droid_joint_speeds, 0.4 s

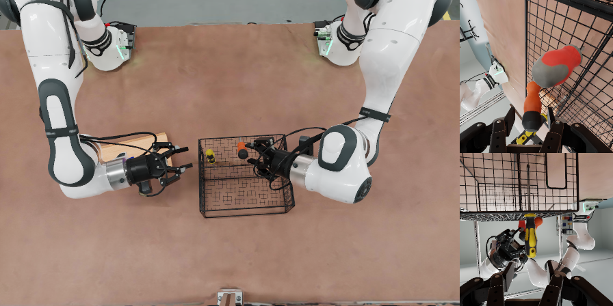R joints 28 41 -19 -95 95 83 47, 567 -110 245, -27 96 -7, -96 -27 3, 52. L joints -16 42 -8 -79 -49 99 -121, 546 82 217, -47 -68 -56, 68 12 -72, 52. Camera 858 30 1040, -36 -1 -93, 1 100 -2

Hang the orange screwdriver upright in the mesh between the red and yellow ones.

[0.00, 0.00, 0.00, 0.00, 0.00, 0.00, 0.00, 0.42, -0.01, 0.01, -0.02, -0.04, -0.02, 0.05, 0.00, 0.42]
